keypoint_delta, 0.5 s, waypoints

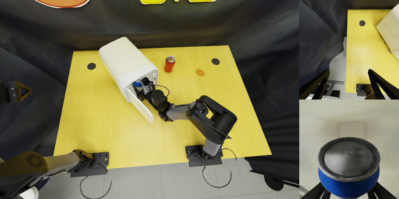R -45 610 325, -61 16 77, 79 3 62, 66. L -481 406 180, -6 88 48, 100 2 9, 92. Camera 717, 3 94 35, 100 -3 0

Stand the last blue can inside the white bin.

R498536514517520509492516488 L500500500500500500500500500
